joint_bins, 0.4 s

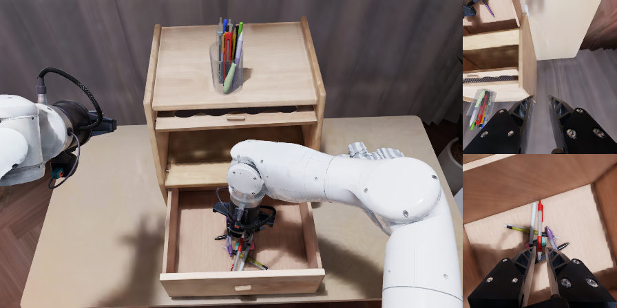R joints 4 -76 -31 -77 16 -19 65, 401 -5 90, -20 5 -98, 27 96 0, 16. L joints -48 -15 22 -117 31 -45 -59, 481 272 458, 74 -4 -67, 6 100 0, 20. Camera 9 -3 983, 58 2 -81, 0 -100 -3

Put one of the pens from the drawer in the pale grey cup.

124 126 126 132 125 127 124 47 128 128 128 128 128 128 128 57
